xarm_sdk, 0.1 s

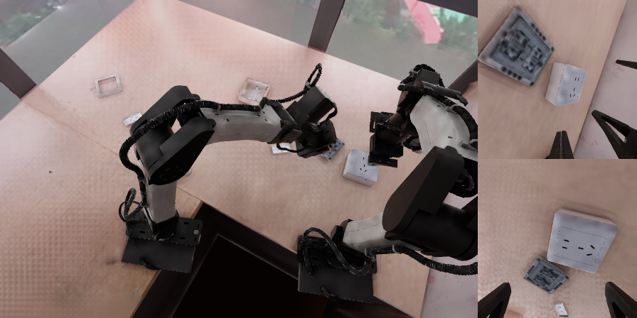R 279 -302 117, 17 -2 -99, -98 5 -17, 94. L 258 -188 116, 15 -71 -69, 10 -68 72, 0. Camera -114 6 733, 44 7 -90, 15 -99 0
right.set_servo_cartesian([278.9, -302.3, 116.6, -170.2, -0.7, -92.8])
right.set_gripper_position(850)
left.set_servo_cartesian([258.1, -187.5, 116.1, 133.5, -1.8, 10.5])
left.set_gripper_position(0)

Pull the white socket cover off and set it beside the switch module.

right.set_servo_cartesian([274.1, -308.4, 104.6, -171.7, -0.4, -101.4])
left.set_servo_cartesian([259.7, -213.7, 126.6, 128.7, -0.5, 10.1])
